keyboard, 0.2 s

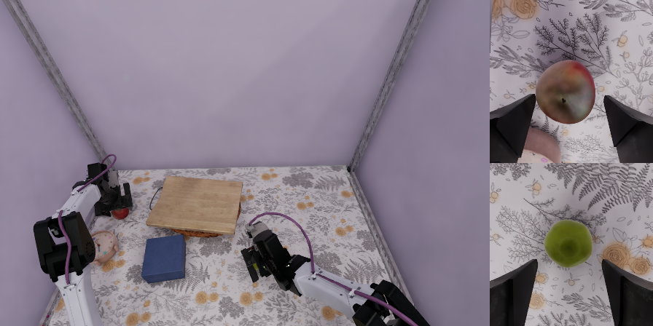R 43 827 351, -32 74 59, 88 -1 48, 77. L -523 840 574, -13 89 43, 95 0 30, 81. Camera 885, -1 71 71, 100 1 0

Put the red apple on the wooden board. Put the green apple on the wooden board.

R> a5 f19 w8 L> f9 w2
